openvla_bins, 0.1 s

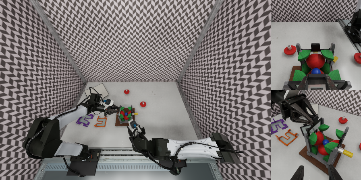R -31 234 579, -54 -37 75, 82 -44 37, 35. L -136 151 679, 97 16 20, 0 77 -64, 24. Camera 799, -1 -63 -77

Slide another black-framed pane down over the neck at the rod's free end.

128 128 128 128 128 128 98 128 129 129 128 128 128 26
